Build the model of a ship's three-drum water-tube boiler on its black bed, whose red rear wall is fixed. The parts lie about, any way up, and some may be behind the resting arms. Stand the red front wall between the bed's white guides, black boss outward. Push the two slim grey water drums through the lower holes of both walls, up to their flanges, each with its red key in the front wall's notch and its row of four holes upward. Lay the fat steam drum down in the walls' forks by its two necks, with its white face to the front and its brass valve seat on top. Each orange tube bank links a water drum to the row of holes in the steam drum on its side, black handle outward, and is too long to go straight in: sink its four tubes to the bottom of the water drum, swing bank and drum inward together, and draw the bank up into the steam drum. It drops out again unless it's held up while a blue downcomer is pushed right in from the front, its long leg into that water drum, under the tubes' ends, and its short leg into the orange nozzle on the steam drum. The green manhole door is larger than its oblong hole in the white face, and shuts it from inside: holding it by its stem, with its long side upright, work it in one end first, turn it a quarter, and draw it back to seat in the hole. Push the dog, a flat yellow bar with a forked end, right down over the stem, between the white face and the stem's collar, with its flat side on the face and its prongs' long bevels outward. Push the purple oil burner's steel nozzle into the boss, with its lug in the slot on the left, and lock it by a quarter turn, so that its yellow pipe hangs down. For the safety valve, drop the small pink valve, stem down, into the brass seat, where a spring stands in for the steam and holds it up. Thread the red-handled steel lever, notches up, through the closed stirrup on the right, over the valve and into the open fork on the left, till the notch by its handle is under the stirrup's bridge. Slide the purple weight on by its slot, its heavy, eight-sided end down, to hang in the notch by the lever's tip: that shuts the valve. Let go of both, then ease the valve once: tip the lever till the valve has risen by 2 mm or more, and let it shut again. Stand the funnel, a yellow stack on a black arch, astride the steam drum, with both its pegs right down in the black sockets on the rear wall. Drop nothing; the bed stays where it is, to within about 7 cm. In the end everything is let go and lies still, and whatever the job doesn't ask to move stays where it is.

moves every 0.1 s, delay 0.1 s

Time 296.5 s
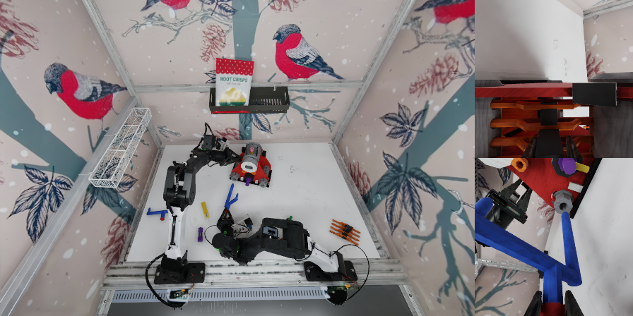C551 R482711345496508600525596493018 L500697411587546520549414486022

L501506500
L501506499
L501506499
L501506498
L501506499
L501506499
L501506499
L501506499
L501506498
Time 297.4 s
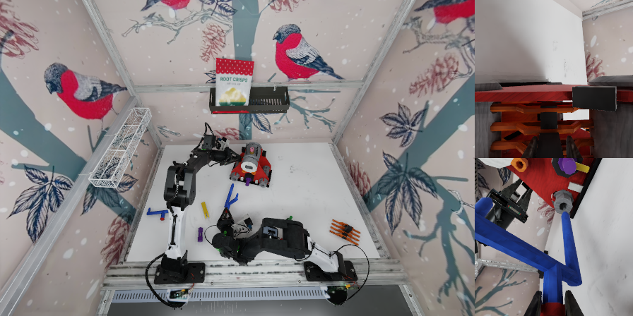C551 R482711345496508600525596493018 L500697412587545520548414485022

L501506498
L500505498
L500505498
L500505498
L500505498
L500505498
L500505498
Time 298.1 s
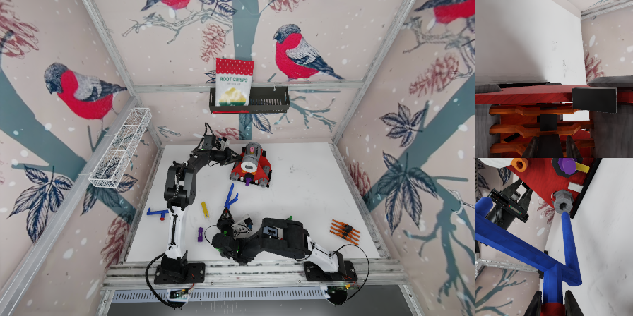C551 R482711345496508600525596493018 L501698412588544520547413484022

L500505498
L499504498
L499503498
L499503498
R501500505 L500503498
R502500510 L500503498
R502500515 L499503498
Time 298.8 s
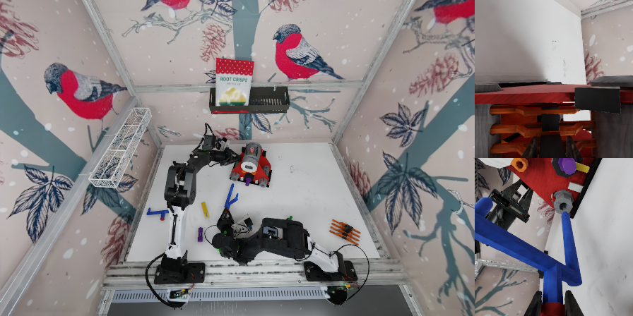C551 R482710345496508600525596493018 L501698412588544519547413485022

R502501519500500500490 L499503498
R502502520 L499503498
R501502517501500500490 L499503498
R498503510 L499503498
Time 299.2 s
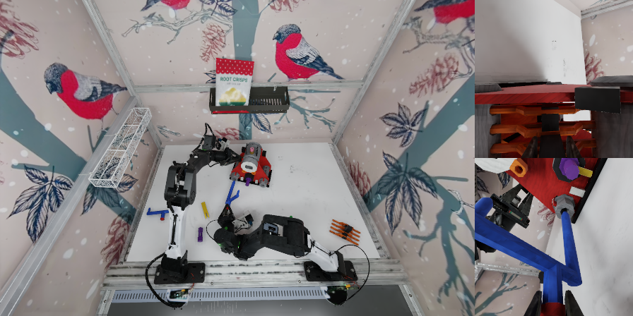C551 R484710350498508600525597493018 L501698412588544519547413485022

R497504506 L499503498
R496503503 L500503498
R496502503 L500503498
R497502503 L500503498
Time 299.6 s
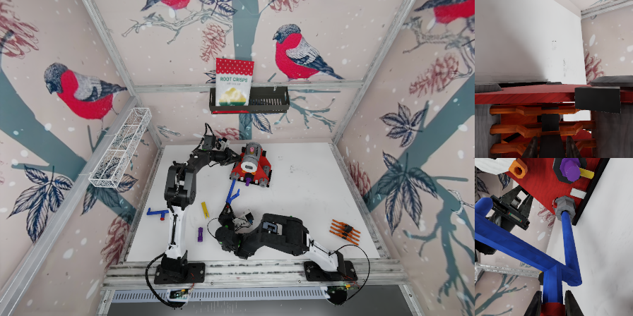C551 R484710351498507600525597493018 L501698412588544519547413485022

R497502503 L499503498
R497503503 L499503499
R497503503 L499502499
R497503503 L500502499
R497503503 L499502499
R497503503 L499502499
R498503503 L499502499
R499502502 L500502498
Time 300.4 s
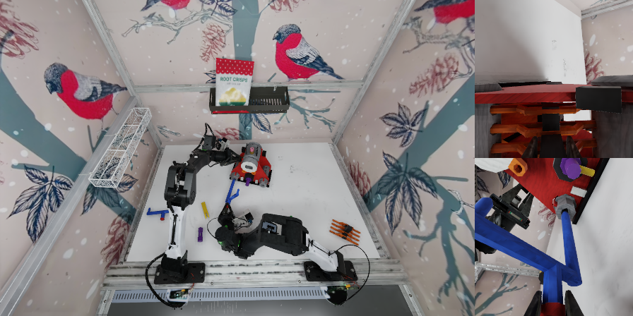C551 R483710351497507600525597494018 L501698412588544519547413485022

L500502499
L500502499
L499502499
L499502499
L499502499
L500502499
L500502499
L500502499
L499502499
L499502499
L499502499
L500502499
R501500503 L500502499
R502500506
R502500507
R502500508
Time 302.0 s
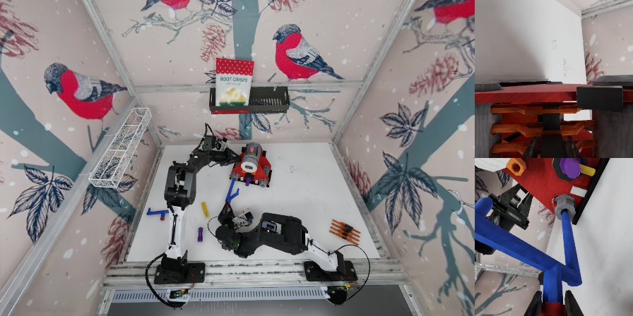C551 R483711353497507600525597494018 L501698412588544519547413485022

R501500507
R501500506
R501500507
R501500507
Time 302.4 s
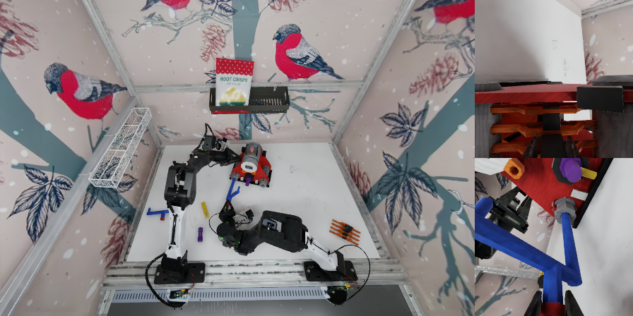C551 R484711355497507600525597493018 L501698412588544519547413485022

R501500507
R501500507
R501500507
R501500507
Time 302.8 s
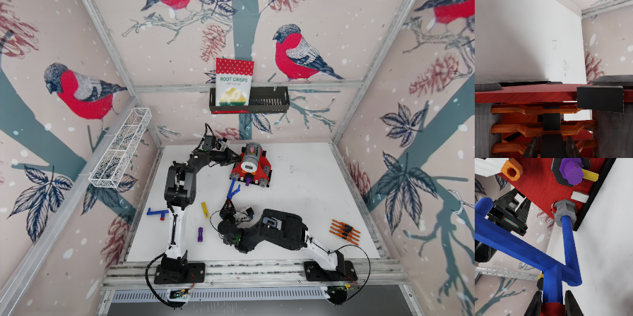C551 R485711358497507600525597493018 L501698412588544519547413485022

R502500507
R502499508
R501500507
R501500507
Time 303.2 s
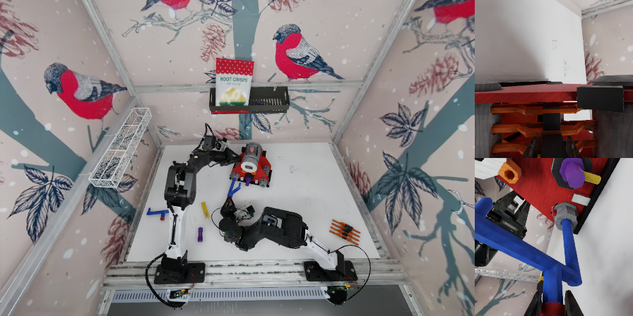C551 R486711360497508600525597493018 L501698412588544519547413485022

R501500507
R501500506
R501500507
R502500508
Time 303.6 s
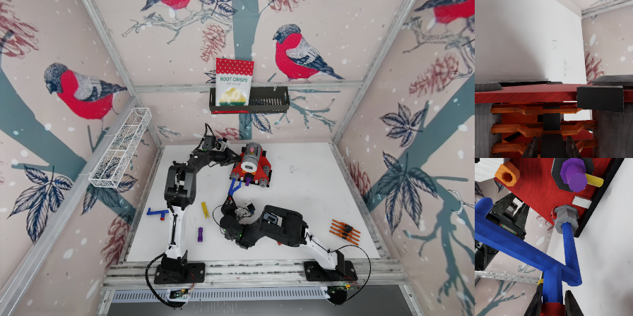C551 R486711363497508600525597493018 L501698412588544519547413485022

R501500507
R501500507
R502500507
R502500507
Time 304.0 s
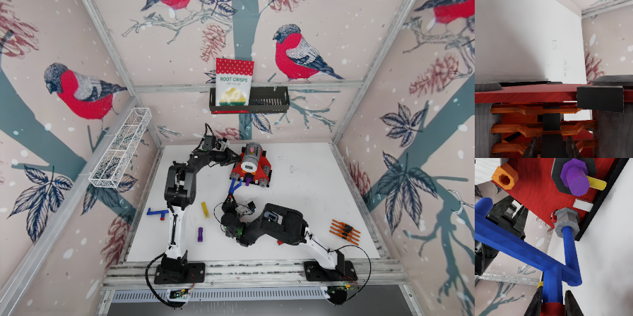C551 R487711365497508600525597493018 L501698412588544519547413485022

R502500507
R502500508
R501500507
R501500507
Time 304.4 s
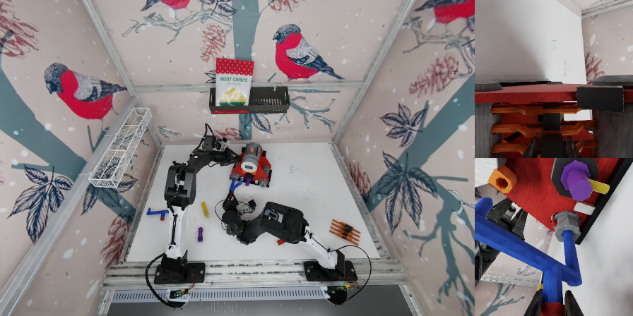C551 R488711368497508600525597493018 L501698412588544519547413485022

R502500508
R501500507
R502500507
R502501507
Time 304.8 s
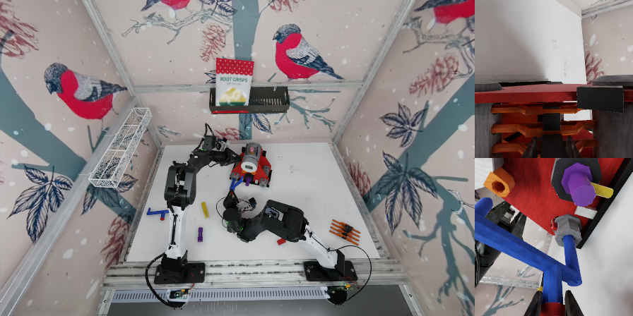C551 R489711370497508600525597493018 L501698412588544519547413485022

R501501507
R502501508
R502501508
R502500507
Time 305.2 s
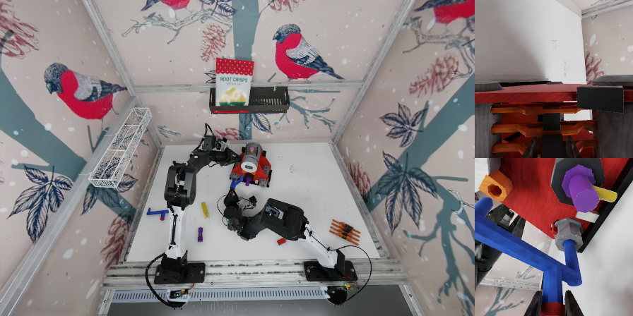C551 R489711373497508600525597493018 L501698412588544519547413485022

R502501507
R502501508
R502501507
R502500508
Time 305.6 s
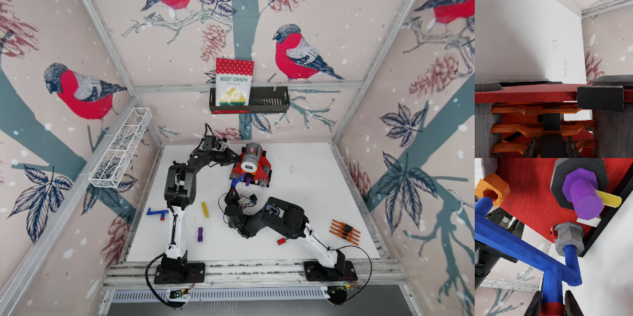C551 R490711375497508600525597493018 L501698412588544519547413485022

R502501508
R502501508
R502501508
R502501508
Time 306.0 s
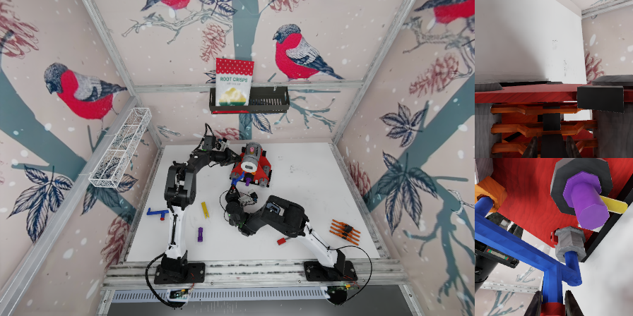C551 R491711377497507600524597493018 L501698412588544519547413485022

R502501507
R503501509
R504501512
R504501512
R500500500
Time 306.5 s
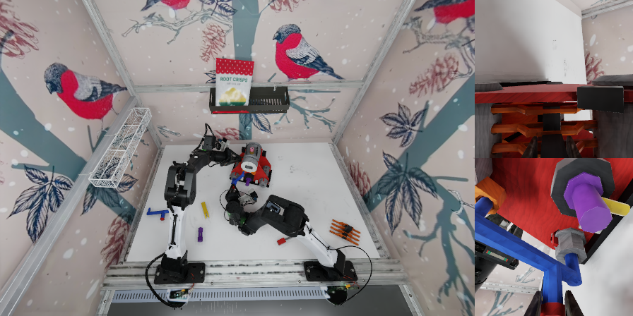C551 R491711378497507600525597494018 L501698412588544519547413485022

R500500500
R499500497
hold
R500501500
R501501502
R501501504
R500501504
R500501504
R501501504
R501501504
R501501504
R501501504
R501501504
R501501504
R501501503
R501501503 L500497500
R501501503 L500493501
R502501504 L500493501
R502501504 L500493501
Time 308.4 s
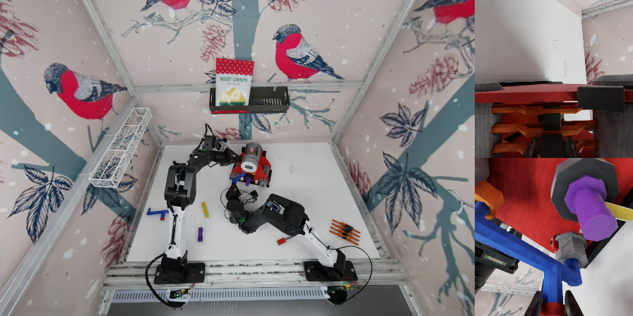C551 R491711380497507600525597494018 L501698411587545519547413485022

R502501504 L500493501
R501501504 L500493501
R501501503 L500493501
R501501502 L500493501
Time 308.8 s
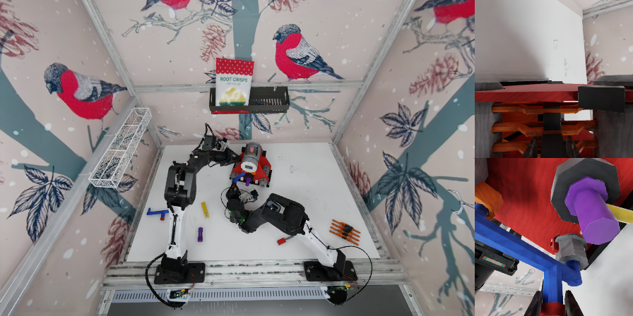C551 R492711381497507600525597494018 L501699411587545519548413486022

L501493501
L501493501
L501493501
L500493501
L500493501
R498502497499499500490 L500493501501500500486
R496503494 L500493502501500500486
